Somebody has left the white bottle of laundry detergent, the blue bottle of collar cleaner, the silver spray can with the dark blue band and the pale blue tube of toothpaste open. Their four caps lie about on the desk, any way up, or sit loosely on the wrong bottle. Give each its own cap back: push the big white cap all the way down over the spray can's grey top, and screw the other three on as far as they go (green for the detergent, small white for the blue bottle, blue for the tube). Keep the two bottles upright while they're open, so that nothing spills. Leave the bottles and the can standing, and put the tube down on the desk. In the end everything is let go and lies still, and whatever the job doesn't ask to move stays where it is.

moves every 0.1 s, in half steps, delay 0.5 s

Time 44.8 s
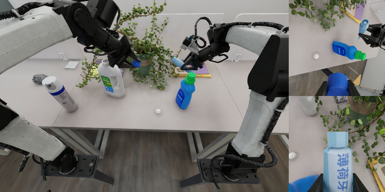C549 R547591378428568516529508595041 L495567349560575527573435519030

R386496440535444552490 L504516513493500501490
R411516438520454536490 L504512510
R431524438509464522490 L503504506
R462514459505478514490 L503496500
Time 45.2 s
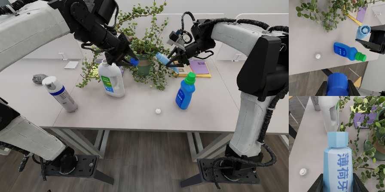C549 R525582372416555501503503600041 L493565349558576529574436521030

R484502477504488510490 L501494499
R497490494504494510490
R500488500504496510490
R503488500503496509490
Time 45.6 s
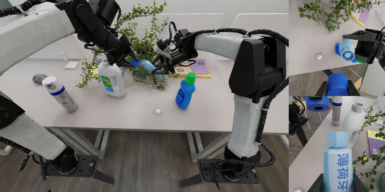C549 R507585362410540483478492597041 L493568351556578527575438524030

R503488500503498509490
R500490500501498507490
R500492500
R503496500
